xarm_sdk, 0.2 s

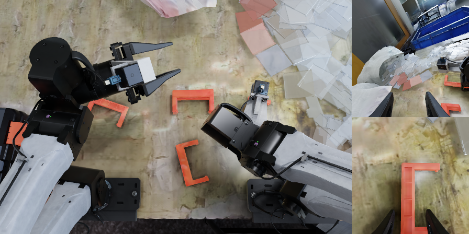R 161 -133 16, 47 -14 -87, -22 -97 4, 45. L 228 39 237, 35 -93 -8, -83 -27 -49, 45. Camera -1 -2 708, 25 6 -97, 1 -100 -6
right.set_servo_cartesian([160.7, -132.7, 16.1, 177.7, -29.3, -11.7])
right.set_gripper_position(405)
left.set_servo_cartesian([228.3, 39.5, 236.9, -99.7, -59.9, -150.9])
left.set_gripper_position(406)

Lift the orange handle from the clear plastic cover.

right.set_servo_cartesian([163.1, -130.0, 16.8, 178.7, -29.5, -12.3])
right.set_gripper_position(415)
left.set_gripper_position(413)
